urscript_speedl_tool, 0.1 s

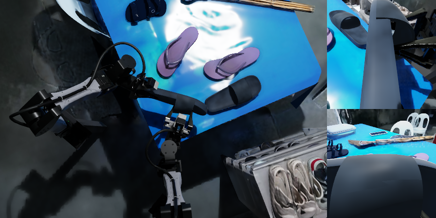R 72 1176 78, 32 18 93, 94 1 -33, 66. L -33 1180 141, 83 42 -35, -29 -19 -94, 22. Camera 1331, 0 100 7, 100 0 0

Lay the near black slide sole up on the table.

speedl(in_tool([0.000, 0.000, 0.000, 0.00, 0.00, 0.00]), a=5) # right
rq_move(92) # right
speedl(in_tool([0.000, 0.000, 0.000, 0.00, 0.00, 0.00]), a=5) # left
rq_move(255) # left
